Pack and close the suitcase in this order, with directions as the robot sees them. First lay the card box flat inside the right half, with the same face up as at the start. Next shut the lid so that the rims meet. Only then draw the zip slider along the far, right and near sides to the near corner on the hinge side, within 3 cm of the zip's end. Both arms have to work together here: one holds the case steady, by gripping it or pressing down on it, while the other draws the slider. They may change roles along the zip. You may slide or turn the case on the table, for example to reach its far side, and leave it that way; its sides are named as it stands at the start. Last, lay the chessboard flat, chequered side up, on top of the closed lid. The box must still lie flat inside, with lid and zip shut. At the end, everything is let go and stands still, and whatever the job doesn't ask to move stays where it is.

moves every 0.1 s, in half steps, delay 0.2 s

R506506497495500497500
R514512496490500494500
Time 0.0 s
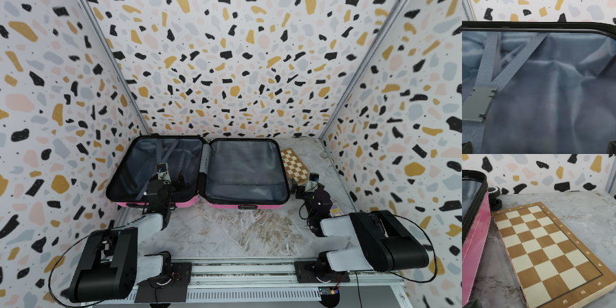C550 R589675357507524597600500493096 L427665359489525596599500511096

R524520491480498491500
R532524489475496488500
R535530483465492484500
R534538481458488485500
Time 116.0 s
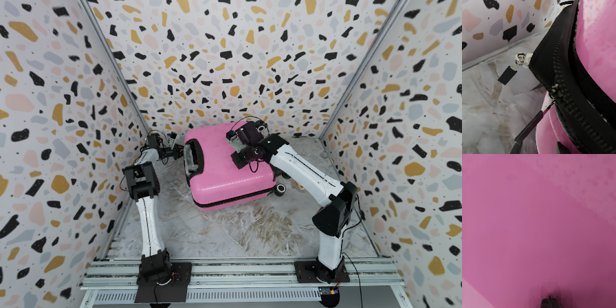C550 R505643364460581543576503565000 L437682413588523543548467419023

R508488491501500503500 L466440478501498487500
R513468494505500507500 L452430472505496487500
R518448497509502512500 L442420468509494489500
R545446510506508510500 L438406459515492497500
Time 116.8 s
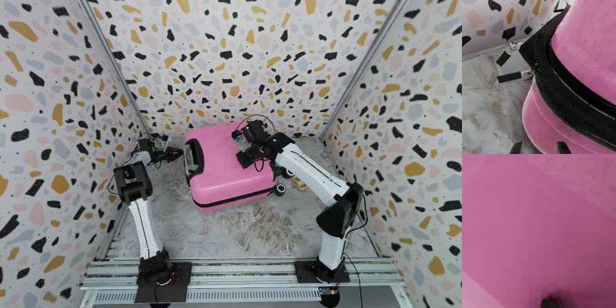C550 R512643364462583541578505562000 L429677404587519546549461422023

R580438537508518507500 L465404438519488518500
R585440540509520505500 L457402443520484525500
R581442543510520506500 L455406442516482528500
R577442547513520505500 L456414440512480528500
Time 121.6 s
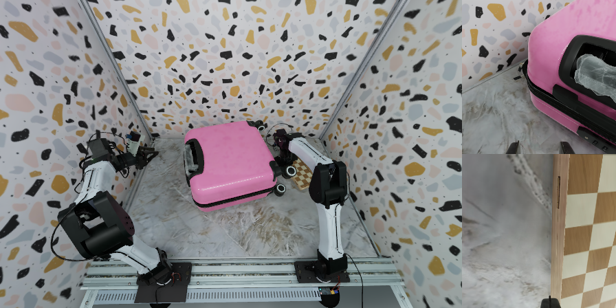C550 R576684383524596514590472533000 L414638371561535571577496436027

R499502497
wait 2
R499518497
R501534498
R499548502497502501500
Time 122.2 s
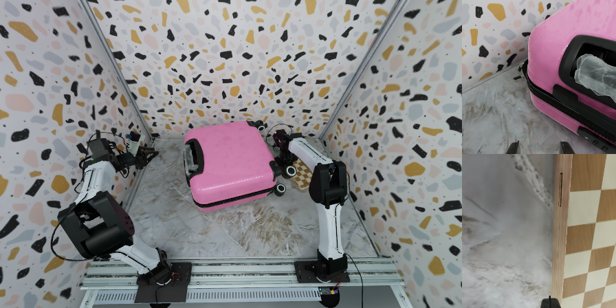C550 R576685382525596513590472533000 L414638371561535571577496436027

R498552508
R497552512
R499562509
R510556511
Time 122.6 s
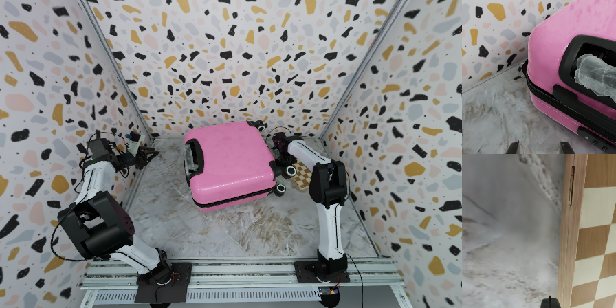C550 R576689382525596513590472534000 L414638371561535571577496436027

R519550516
R530546515
R538542515
R545538522502504497500
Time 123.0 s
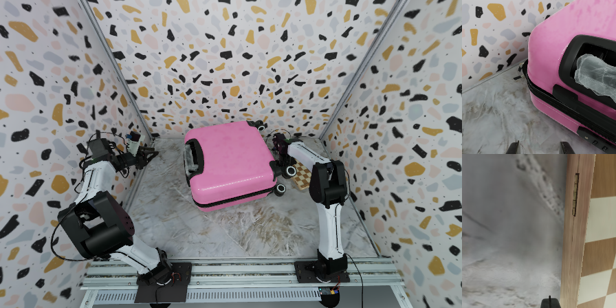C550 R577692383524596514590472532000 L414638371561535571577496436027

R550534529508506493500
R558532536515508490500
R569528540520510489500
R580520545525512485500
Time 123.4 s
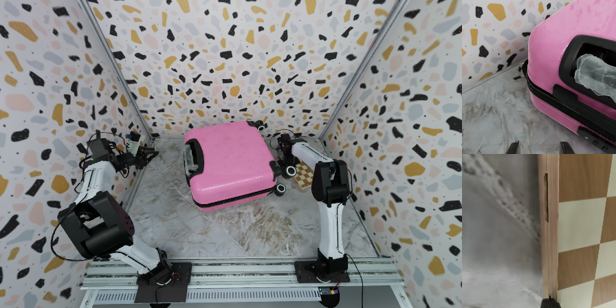C550 R583694385525595516591471529000 L414638371561535571577496436027

R583510548528512484500
R584498551532510481500
R582488555533510480500
R582488550533510480500
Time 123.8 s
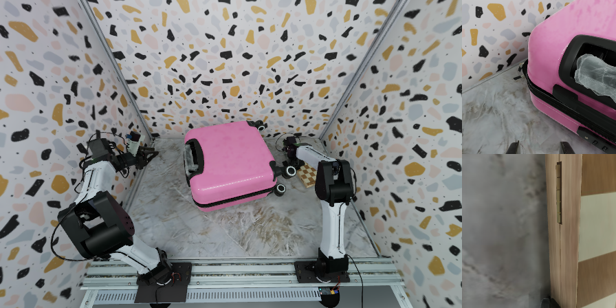C550 R593698389532592522591464522000 L414638371561535571577496436027

R585488549532510477500
R588488544532510477500
R589488542531508479500
R589488538531508483500
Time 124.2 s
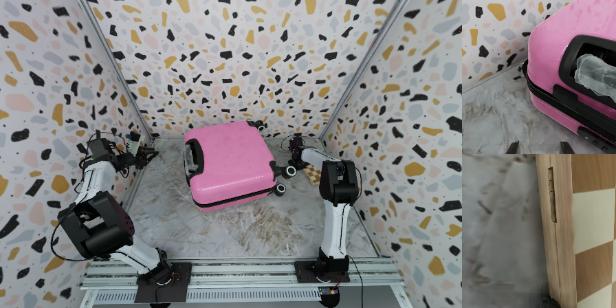C550 R604698393540586531588454513000 L414638371561535571577496436027

R588488535529508487500
R588488533527508490500
R586488532526508492500
R582488527519510488500
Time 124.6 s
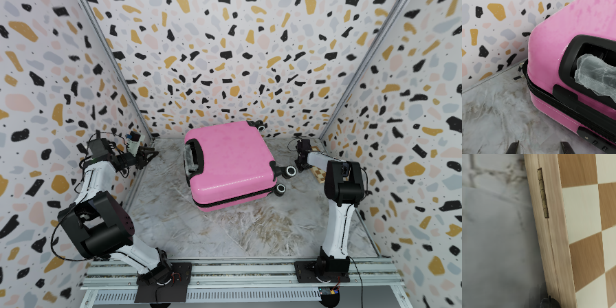C550 R616698396548579539585447504000 L414638371561535571577496436027

R573490526514512485500
R556494523509512484500
R545498515504504477500
R541506505500500472500
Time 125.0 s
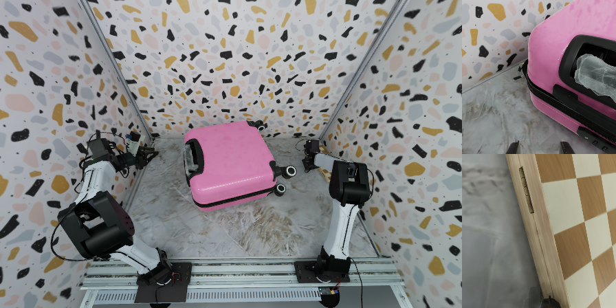C550 R627696398553575541582444497000 L414638371561535571577496436027

R539512497498496471500
R534516494497498477500
R531508495496498475500
R529502494498498471500
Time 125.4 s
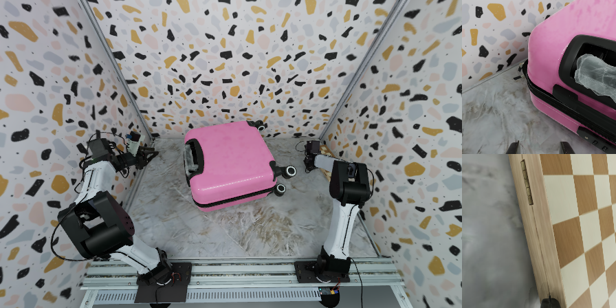C550 R630696397559570541577436499000 L414638371561535571577496436027

R529500494498498471500
R530498497501500475500
R531488506503500479500
R531488506505502484500
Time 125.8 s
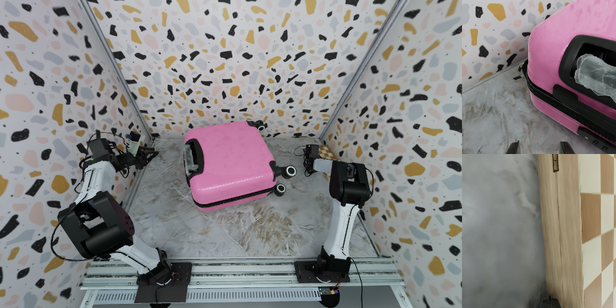C550 R632698395564565540570429505000 L414638371561535571577496436027

R528490507505504487500
R525492505506506490500
R525494505507506492500
R523496504506506494500
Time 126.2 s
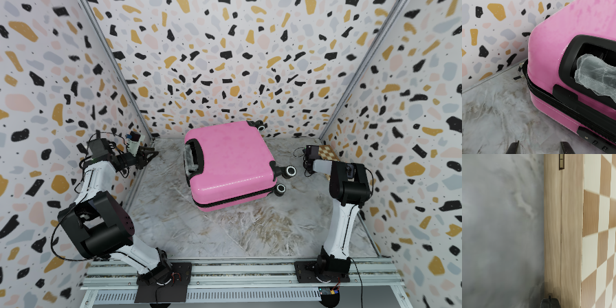C550 R633697395566562541566425507000 L414638371561535571577496436027

R521498503506506494500
R520500502506506494500
R513504501504506498500
R510508499
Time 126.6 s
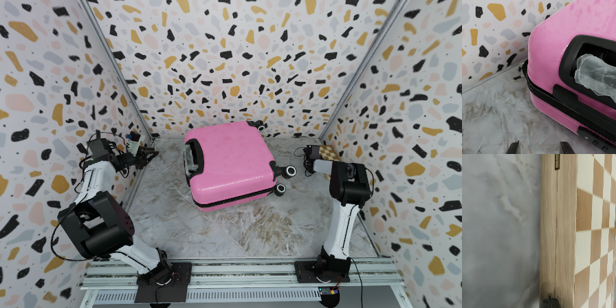C550 R634696396568561542565424505000 L414638371561535571577496436027

R510506499
R510506499
R508506498
R508504498
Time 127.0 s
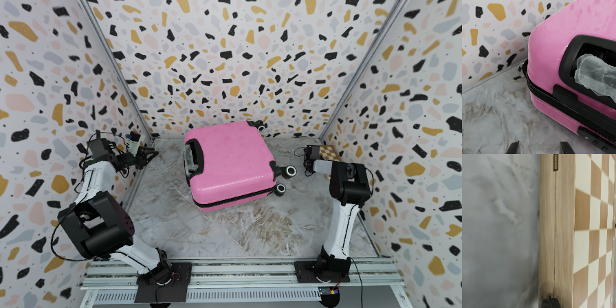C550 R635696396568560542564424504000 L414638371561535571577496436027

R508504498
R509504496
R508504498
R508504498
R508504498
R509504496
R517490498
R526478499
R555446497
R582414495
R577410492501502494514
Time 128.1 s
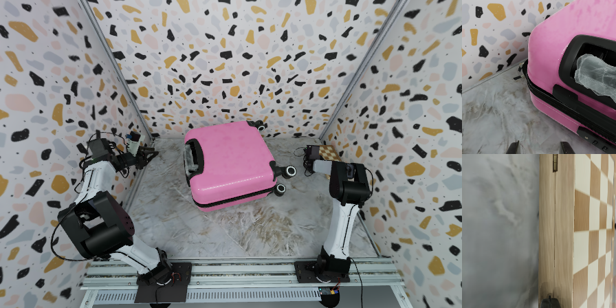C550 R635696396568560542564424504000 L414638371561535571577496436027

R571404486505504487509
R568406482508506470516
R570406479509508457509
R571408477510508443521
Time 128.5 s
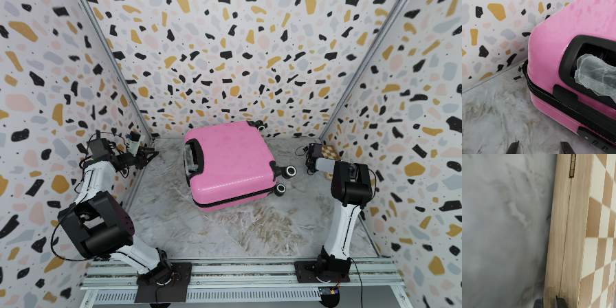C550 R634696397562565544567427515010 L414638371561535571577496436027

R572406475511508434515
R577406475513510431520
R581414473512512435513
R580416477510518448513
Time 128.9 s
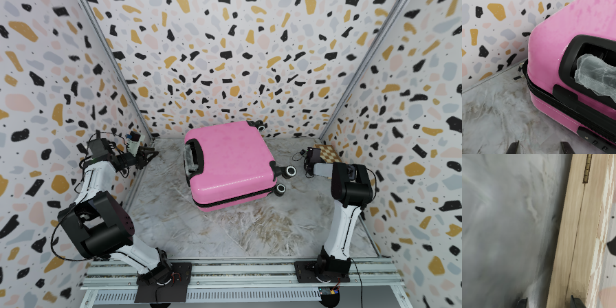C550 R633695396566555551552417522032 L414638371561535571577496436027

R578424481510522459507
R546446497502514480505
R543446502503516488500
R540446507501518494500
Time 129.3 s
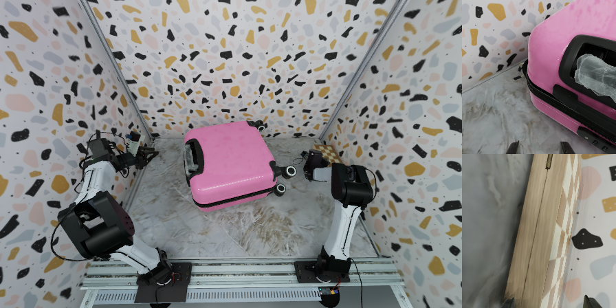C550 R637690396574541553535409522048 L414638371561535571577496436027

R538444515501518498500
R540450514507518504500
R542458511511518509500
R551464509520518517500
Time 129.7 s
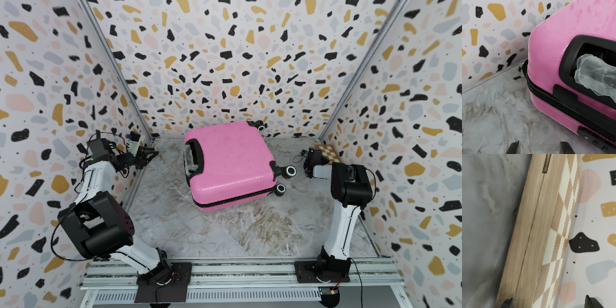C550 R637689397574544551535410526050 L414638371561535571577496436027

R555468509527516521500
R556470507527516521500
R559470506528514519500
R561472506526514520500
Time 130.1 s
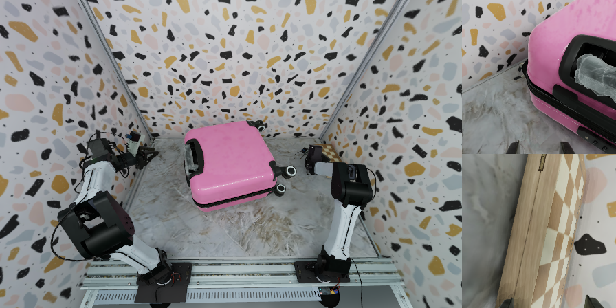C550 R638689399572549549544413522050 L414638371561535571577496436027

R565476503526516520500
R567476500524516519500
R570476499522516518500
R569476494517518510500
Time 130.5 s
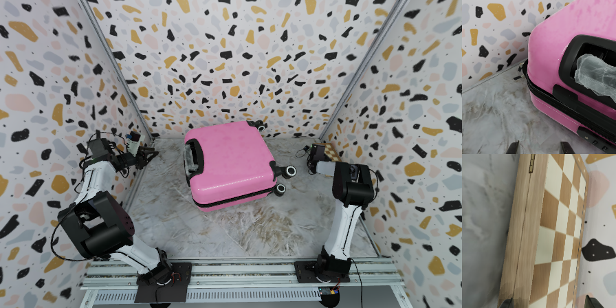C550 R638690401567552553553417515050 L414638371561535571577496436027

R568474491513518505500
R567474488510518499500
R566474485508516498500
R566474485506516497500
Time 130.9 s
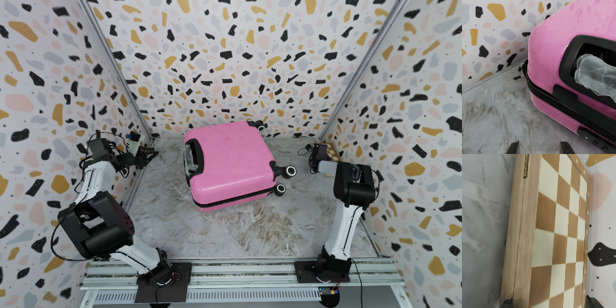C550 R638690402563555555559420511050 L414638371561535571577496436027

R566474485506516497500
R566474485507516495500
R566474485507516495500
R566472485507516495500
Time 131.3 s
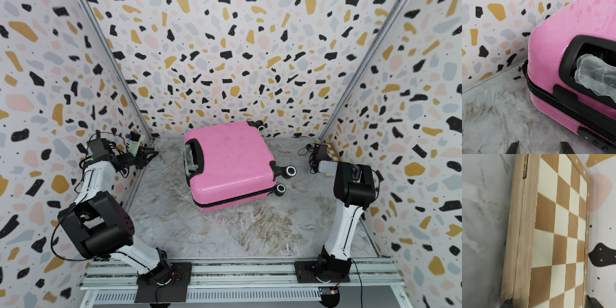C550 R639690402563555555560421511050 L414638371561535571577496436027

R566474485507516495500
R566474485507518495500
R566472485507516495500
R566472485507516495500
R500500500500500500500
hold
R504500498
R505500499
R494498499
R482496499501504498500
R481496501
R480494507501506494500
R478496515501506494500
R474494522502508492500
R473492526504506493500
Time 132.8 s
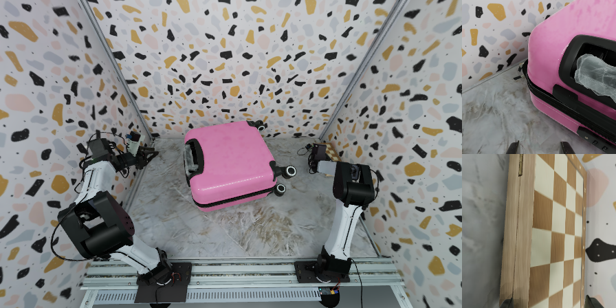C550 R639690401566553553558419508050 L414638371561535571577496436027

R473492526503506495500
R470492527503504495500
R470492524504502498500
R472494521
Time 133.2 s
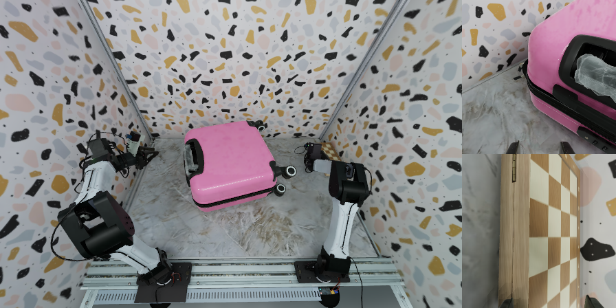C550 R638690403573548549553416504050 L414638371561535571577496436027

R472494516
R472494516502494504500
R472494516502494504500
R472494516500492504500
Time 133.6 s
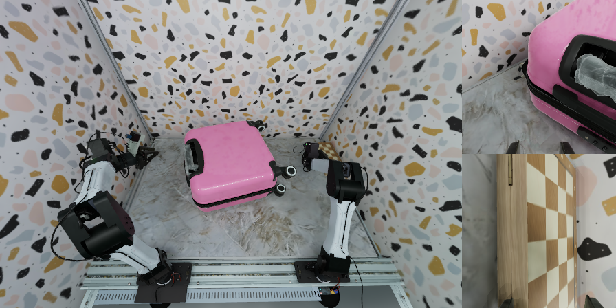C550 R638690404576546547551414501050 L414638371561535571577496436027

R475494515500492504500
R479496513501494503500
R480502507500494504500
R485508503498494503500
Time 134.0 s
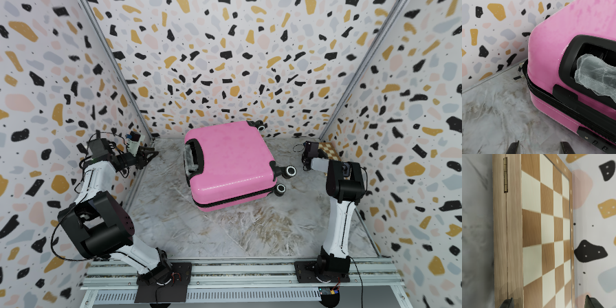C550 R637689405576545547551414500050 L414638371561535571577496436027

R493506500498496503500
R498504499
hold
hold
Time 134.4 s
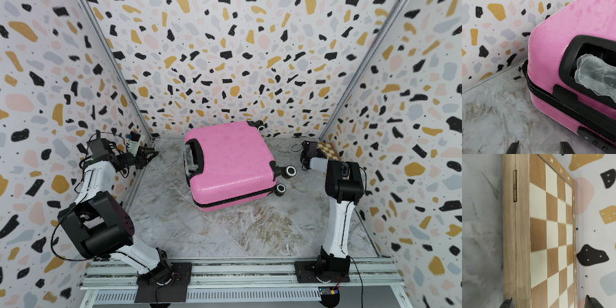C550 R635689406574546549552415501050 L414638371561535571577496436027

hold
R508504498
R513510498
R517512498498498499500
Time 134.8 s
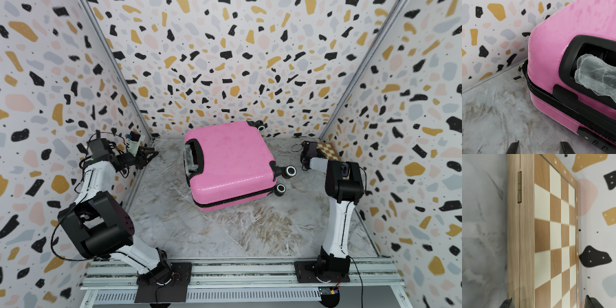C550 R635689406573547549553415502050 L414638371561535571577496436027

R515512497
R522512499
R523512497
R524512498
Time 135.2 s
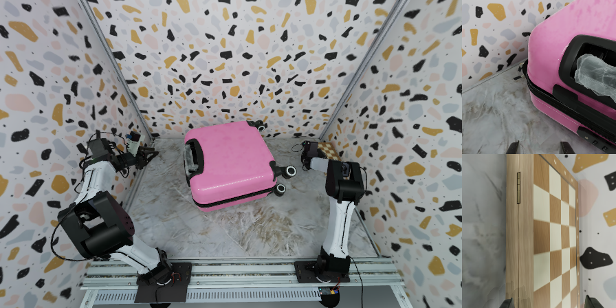C550 R636690407573547550553416502050 L414638371561535571577496436027

R524512498
R517512498
R512512500
R513512498
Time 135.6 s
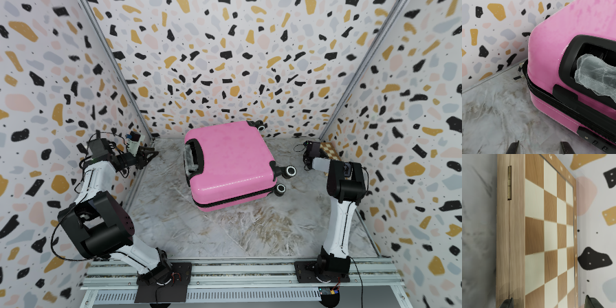C550 R638689407573547550554416502050 L414638371561535571577496436027

R513512498
R513512498
R513512498
R511512497
R512510495
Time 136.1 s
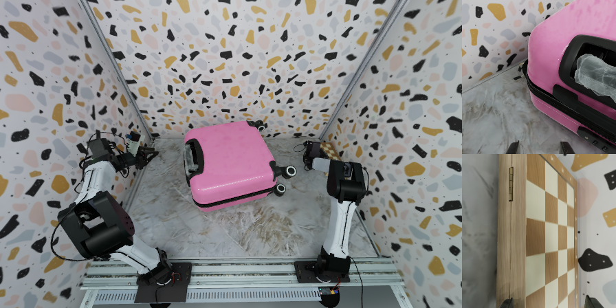C550 R638690407572547550554416503050 L414638371561535571577496436027

R510508494
R511506493
R510508492
R511506490
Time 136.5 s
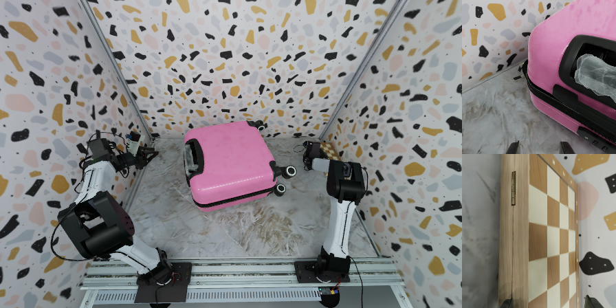C550 R638690408572547551553415503050 L414638371561535571577496436027

R510506492
R510506492
R510506492
R510506492
R510506492
R510506492
R528484484
R546462476
R570436464
R594410453
R589408450498510496500
R584404452502516489500
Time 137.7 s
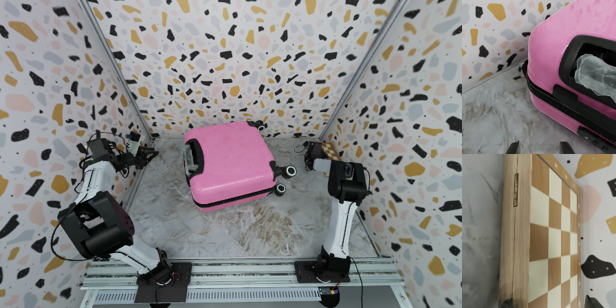C550 R638690407568550554556417506050 L414638371561535571577496436027

R581404452505524484500
R580398454507526481500
R582386462509528480500
R582386467509528480500
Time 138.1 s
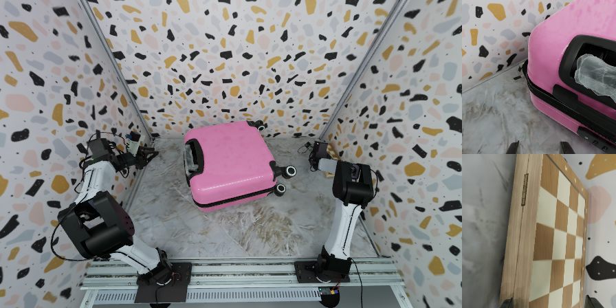C550 R639690405561556556560421513050 L414638371561535571577496436027

R583386469512528479500
R582386471513528478500
R582386474515528479500
R585374478515528479500
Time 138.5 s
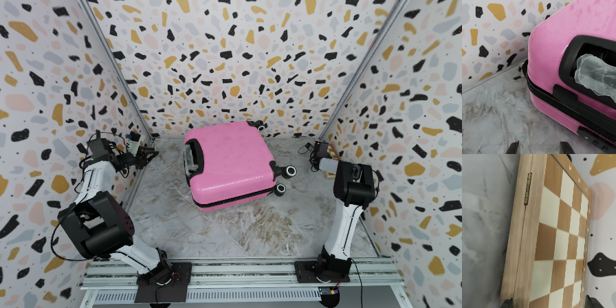C550 R639690404561557555560422516050 L414638371561535571577496436028

R585374478515530479500
R585374478515528479500
R587374479518530478500
R586374480519530476500
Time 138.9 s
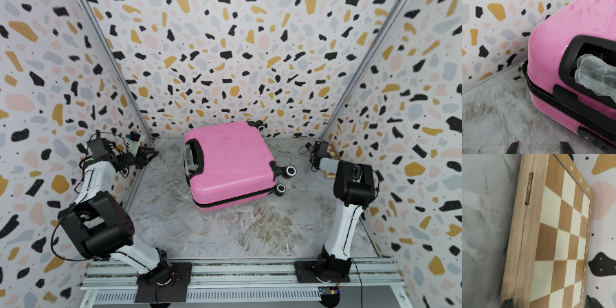C550 R639690404560559554560422517050 L414638371561535571577496436028

R586374480519530476500
R586374480519530476500
R586374480520528477500
R586374480520530477500
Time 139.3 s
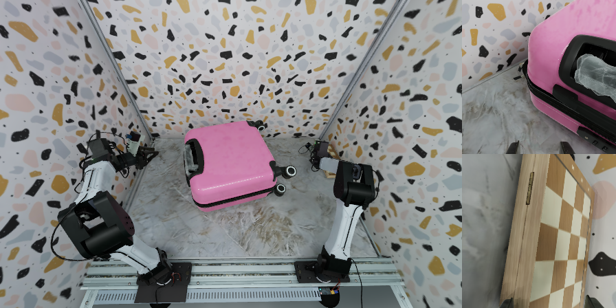C550 R639690404560559554560422518050 L414638371561535571577496436028

R586374480520530477500
R586374480520530477500
R586374480520530477500
R586374480520530477500
R586374480520528477500
R500500500500500500500
hold
R505496499
R505492499
R505488499
R505490499
R494490499503506495500
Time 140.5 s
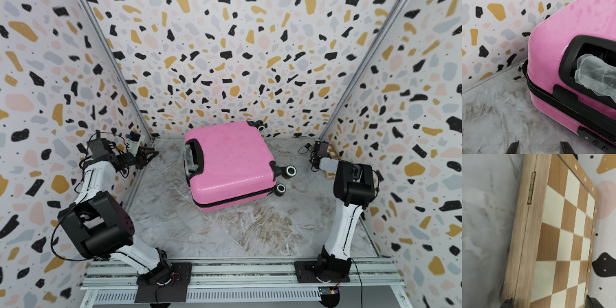C550 R639691404560560554561423518050 L414638371561535571577496436028

R480492498504510493500
R468494495506514490500
R456494495506516490500
R456494500507512492500
R452500507507510495487
R446502513509506496487
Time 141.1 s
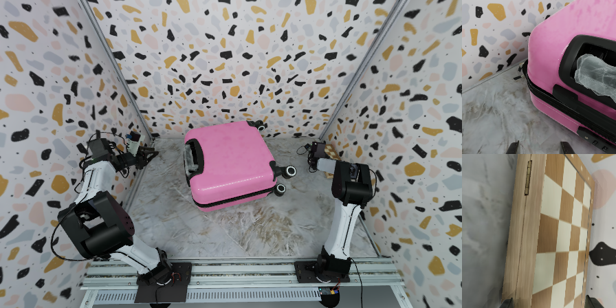C550 R638691402567556549558419513050 L414638371561535571577496436028

R447498515509504496492
R453494521513502498479
R454494527514500499479
R457492530517500498488
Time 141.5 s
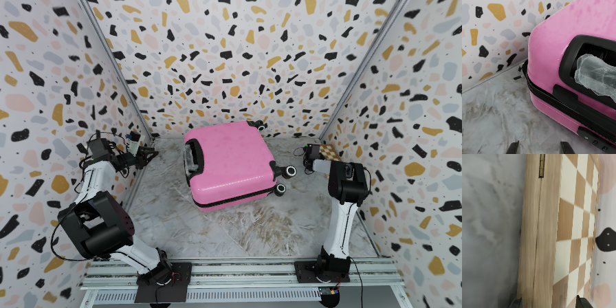C550 R637694400573553543555417510033 L414638371561535571577496436028

R465500528514502499481
R467506529514502499482
R471516525511500502491
R476522514504498505500
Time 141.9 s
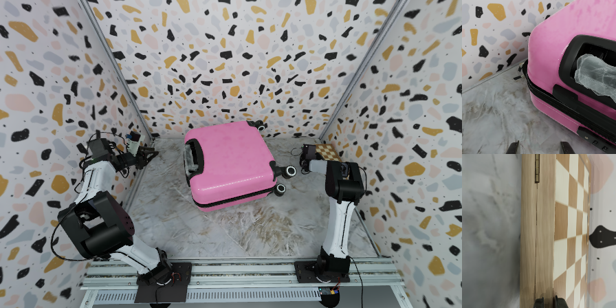C550 R635693401577547543551414503004 L414638371561535571577496436028

R476522514500494507500
R474524513499492509500
R474524513499492509500
R474522513499492509500
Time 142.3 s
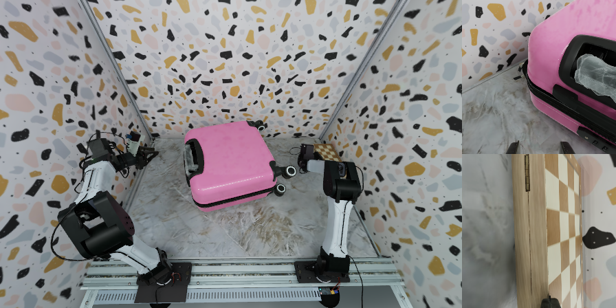C550 R635692402579543542548412499000 L414638371561535571577496436028

R474524513499492509500
R474524513498492511500
R474524513498492511500
R474524513498492511500
R474524513497492510500
R474524513497492510500
R475524511497492510500
R474524513497490510500
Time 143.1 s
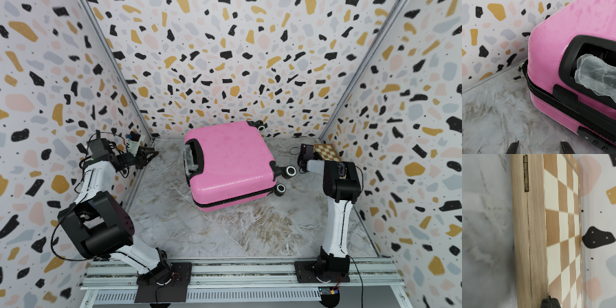C550 R635692402580543542548412498000 L414638371561535571577496436028

R475524511497490510500
R470524512497490510500
R463522511497490510500
R459522511497490510500
R452522511497490510500
R447524511495490509500
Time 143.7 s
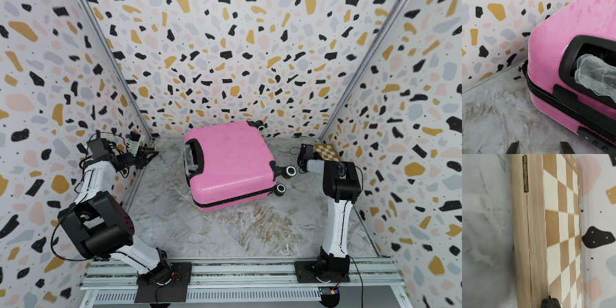C550 R635692402580543542548413498000 L414638371561535571577496436028

R447524511495490509500
R448522509495488509500
R453504517500488507500
R452498518503488506500
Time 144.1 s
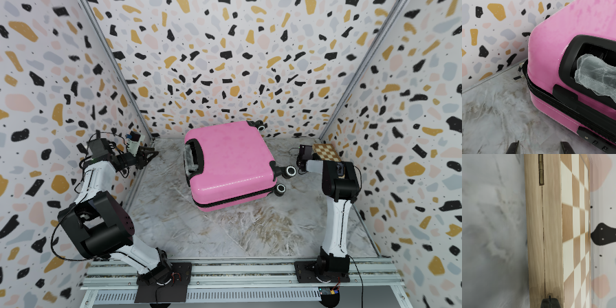C550 R634695401580545540549413499000 L414638371561535571577496436028

R452498518503488506500
R452498518503488506500
R458498517502488508500
R462498517503490506500
R471498513501490505500
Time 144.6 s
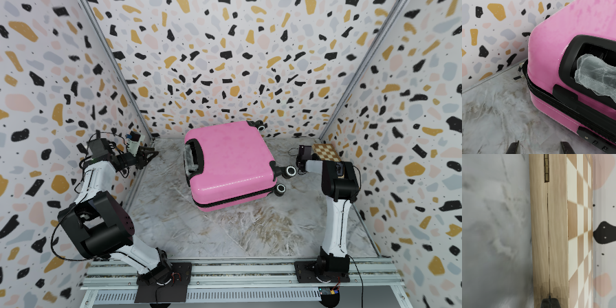C550 R633696401580545540549413499000 L414638371561535571577496436028

R481498509501492505500
R482496511501492505500
R483498509500494504500
R486496508501494503500
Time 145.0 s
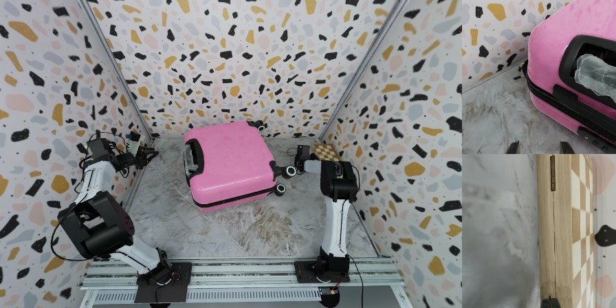C550 R631696402579545541550413500000 L414638371561535571577496436028

R490496506
R498494503
R502494501
R502494501
